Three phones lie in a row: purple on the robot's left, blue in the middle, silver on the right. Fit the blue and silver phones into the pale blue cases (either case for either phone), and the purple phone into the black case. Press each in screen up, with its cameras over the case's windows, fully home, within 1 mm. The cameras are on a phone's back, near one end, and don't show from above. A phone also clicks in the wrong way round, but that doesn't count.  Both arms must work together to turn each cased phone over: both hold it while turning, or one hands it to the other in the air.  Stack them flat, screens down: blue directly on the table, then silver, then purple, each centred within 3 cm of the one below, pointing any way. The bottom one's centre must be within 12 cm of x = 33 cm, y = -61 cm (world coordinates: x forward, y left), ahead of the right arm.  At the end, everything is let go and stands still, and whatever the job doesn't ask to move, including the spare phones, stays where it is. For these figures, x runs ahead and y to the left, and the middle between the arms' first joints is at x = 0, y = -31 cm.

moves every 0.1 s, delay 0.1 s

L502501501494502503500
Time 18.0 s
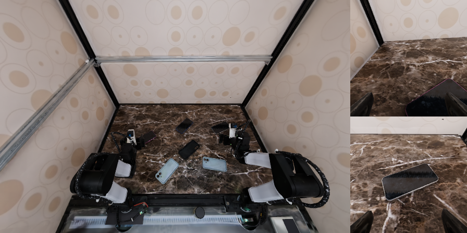C550 R590683365499549587600500501095 L435676357484523596598511514095

L505503503488504506500
L510502507478509511500
L514503511469513516500
L518512509460517519500
L520526502452520520500
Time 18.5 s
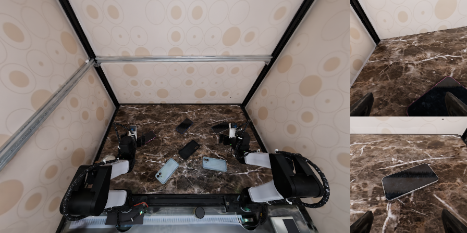C550 R590683365499549587600500501095 L437672363488539591597524503095

L520535494448523520500
L519536489447524519500
L519535486447526517500
L519531484448528515500
L518526483449529512500
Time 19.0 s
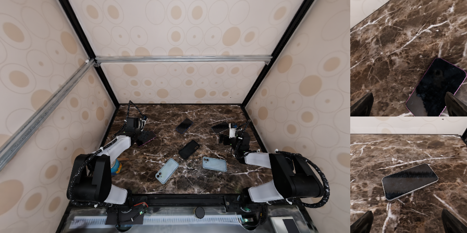C550 R590683365499549587600500501095 L444678369495581559586534461095

L518522481449530510500
L517518478453528507500
L516515475456526505500
L511511470464520503500
L508506470471516502500
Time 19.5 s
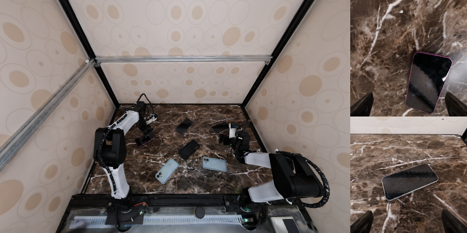C550 R590683365499549587600500501095 L451684373498599516565514426095

L504503471479510501500
L503500476486506500500
L503500481490504500500
L503500485492503500500
L503499488493503499500
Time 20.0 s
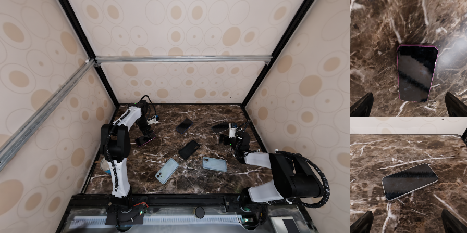C550 R590683365499549587600500501095 L451685369498600503560504420095

L503499490494502499500
L502500492495502499500
L502501493497501500500
L501501496
hold
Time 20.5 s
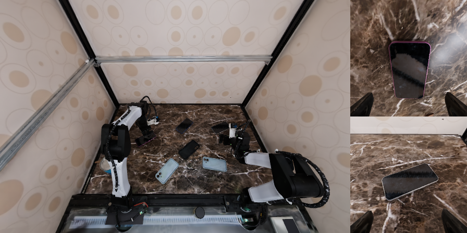C550 R590683365499549587600500501095 L452684366498600499558500419095

hold
hold
hold
R491498495497500503500
R483497490494500507500
R462491479486500515500
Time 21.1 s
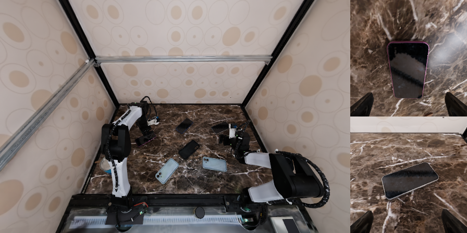C550 R588685363497552585600502502095 L452684366498600498558500419095

R445484470480501522500
R433482463474504525500
R432487457468507526500
R434499450462511522500
R437505446459515519500
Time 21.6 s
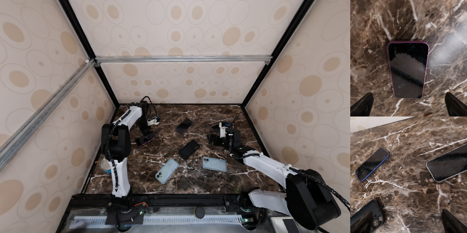C550 R559675352475569568595531503095 L452684366498600498558500419095

R438506445459518513500
R440508447459520508500
R442511448461522502500
R444511449463524498500
R444512449467525493500
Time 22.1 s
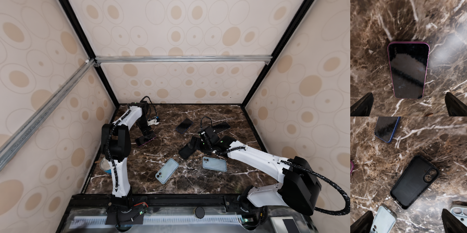C550 R527676334470589533589539475095 L452685366498600499558500419095

R445513451470525489500
R447515452473526485500
R450516453476526482500
R460516457480524481500
R471514460483521481500
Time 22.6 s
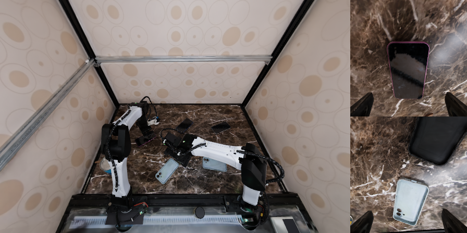C550 R495681318485598509583517447095 L452685366498600498558500419095

R489510469487517483500
R500506477489513485500
R512503484492509487500
R515501489495506490500
R516501492496503491500
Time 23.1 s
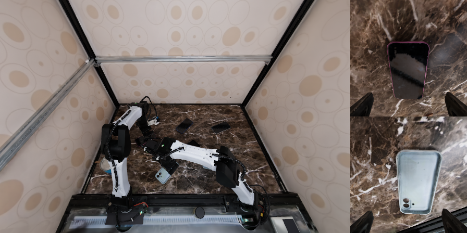C550 R487684311495600501576504435095 L452685366498600498558500419095

R514501494497502493500
R512500495497501494500
R511501495498501494500
R509501496498501495500
R507501497499501496500
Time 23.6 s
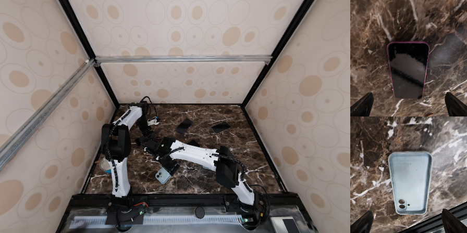C550 R490684310499600499575500433095 L452685366498600498558500419095

R504501498
R502501499
hold
hold
hold
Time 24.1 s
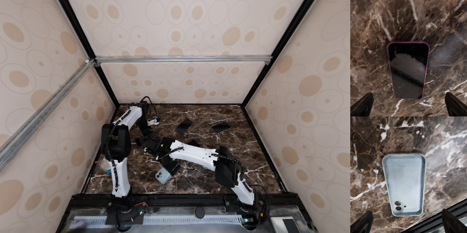C550 R491684310501600498574497433095 L452685366498600498558500419095

R494509502501498502500 L500508504501500500500
R490517503502497503500 L500517508503500499500
R489529503502497503500 L500527508503500499500
R492539501502496502500 L500534507
R495536501501496501500 L501533508
R495529501501497502500 L501530508
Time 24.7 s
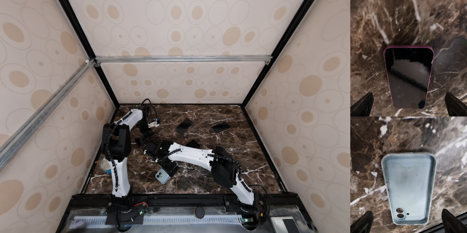C550 R489692310500600498575498433095 L452691366498600500558501419095

R498519501501497501500 L500523504500500500500
R503514499500498499500 L500517498498500500500
R504510499 L500511498
R505509499 L500509498
R505507499 L500508499
